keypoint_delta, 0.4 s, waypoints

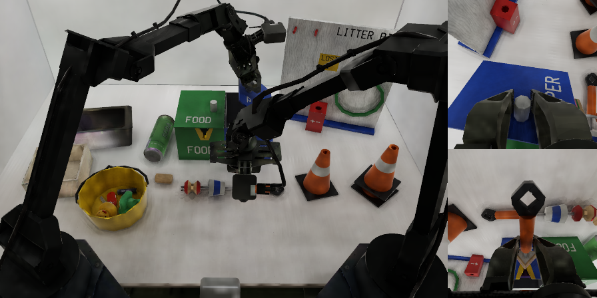R 45 610 554, 2 94 34, -100 0 4, 20. L 79 496 736, 41 91 10, 12 6 -99, 19. Camera 697, 0 70 72, 100 0 0

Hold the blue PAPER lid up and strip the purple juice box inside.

R501498467478500499518500497 L499501499501498509502499495
